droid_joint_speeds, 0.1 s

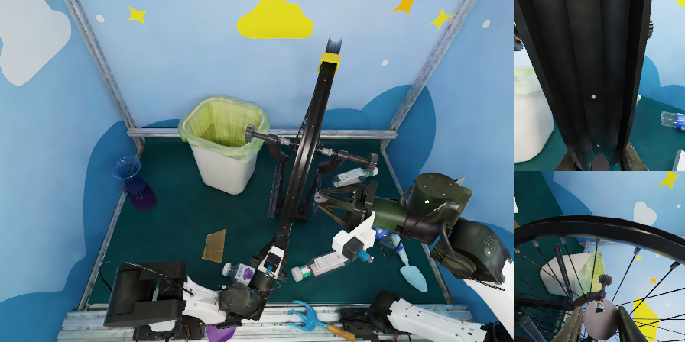R joints 44 52 81 -42 -19 -88, 168 -78 431, 45 86 -24, 22 15 96, 32. L joints -87 88 22 87 -57 22, 162 -7 233, 87 -46 18, -45 -89 -8, 30. Camera -101 86 870, 61 -4 -79, -3 -100 3

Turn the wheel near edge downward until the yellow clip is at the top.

[0.00, 0.00, 0.00, 0.00, 0.00, 0.00, 0.70, 0.00, -0.01, -0.01, 0.01, 0.03, -0.01, 0.70]
